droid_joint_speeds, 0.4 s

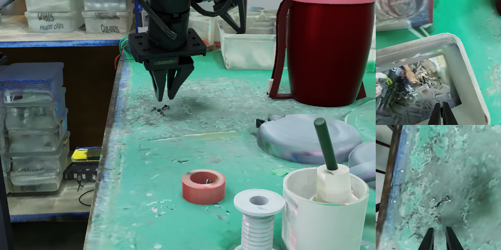R joints 33 147 135 -71 -17 -75, 410 13 41, -7 30 -95, 95 31 3, 16. L joints 9 146 140 -63 18 26, 574 347 84, 38 -25 -89, -38 -92 10, 5. Camera 420 -713 256, 3 94 -35, 100 -4 -1

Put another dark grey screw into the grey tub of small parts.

[-0.01, 0.01, 0.02, -0.02, -0.01, 0.00, 0.83, -0.01, 0.03, 0.02, -0.09, 0.00, 0.01, 0.98]
